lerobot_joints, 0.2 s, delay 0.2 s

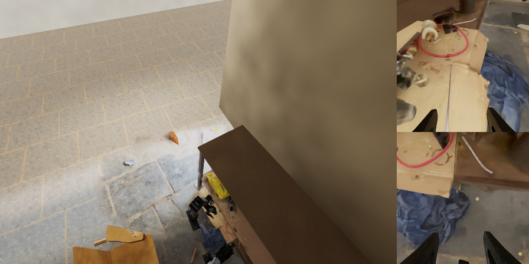R joints 13 45 22 -38 -1 -2, 196 -171 109, 47 13 -87, 26 -96 0, 54. L joints 24 94 26 -22 59 88, 227 161 72, 35 -79 -51, -91 -42 3, 59. Camera -125 -211 2218, 24 55 -80, 92 -40 0
{"right_j1.pos": 12.9, "right_j2.pos": 45.1, "right_j3.pos": 22.3, "right_j4.pos": -37.8, "right_j5.pos": -1.2, "right_j6.pos": -1.9, "right_grip.pos": 59, "left_j1.pos": 23.6, "left_j2.pos": 93.9, "left_j3.pos": 25.6, "left_j4.pos": -21.6, "left_j5.pos": 59.3, "left_j6.pos": 87.8, "left_grip.pos": 64}

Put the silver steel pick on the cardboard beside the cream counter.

{"right_j1.pos": 12.9, "right_j2.pos": 45.1, "right_j3.pos": 22.3, "right_j4.pos": -37.8, "right_j5.pos": -1.2, "right_j6.pos": -1.9, "right_grip.pos": 58, "left_j1.pos": 24.0, "left_j2.pos": 93.6, "left_j3.pos": 25.6, "left_j4.pos": -21.6, "left_j5.pos": 59.9, "left_j6.pos": 88.3, "left_grip.pos": 65}
